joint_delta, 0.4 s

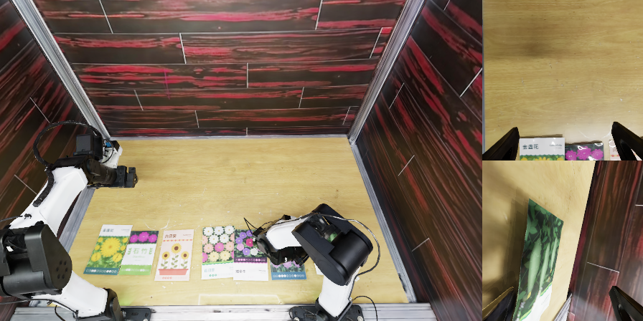R joints 41 102 38 -57 58 33, 213 -310 59, 36 -82 -44, 20 -40 90, 95. L joints 7 91 76 -46 5 6, 390 339 172, 46 -3 -89, -1 -100 3, 94. Camera -115 -64 883, 63 0 -77, -1 -100 -1

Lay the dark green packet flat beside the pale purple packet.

R609497596284432656501 L501498495512490501501
